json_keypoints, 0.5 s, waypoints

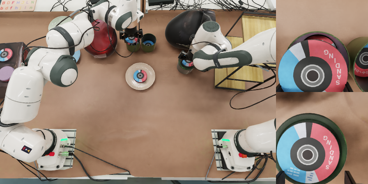R 461 -281 104, 1 -1 -100, -41 -91 0, 89. L 640 78 102, 1 -2 -100, 4 -100 2, 88. Camera -37 23 1038, 32 1 -95, 0 -100 -2
{"right": {"points": [459.9, -279.9, 223.7, 483.8, -231.2, 103.7, 439.1, -330.1, 103.8]}, "left": {"points": [639.0, 79.8, 221.5, 642.2, 24.1, 102.4, 638.4, 131.6, 100.6]}}

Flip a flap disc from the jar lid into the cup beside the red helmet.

{"right": {"points": [473.0, -276.6, 211.3, 495.0, -226.4, 91.5, 450.3, -325.4, 91.1]}, "left": {"points": [645.4, 72.1, 206.2, 648.1, 26.5, 86.2, 646.4, 117.8, 86.3]}}
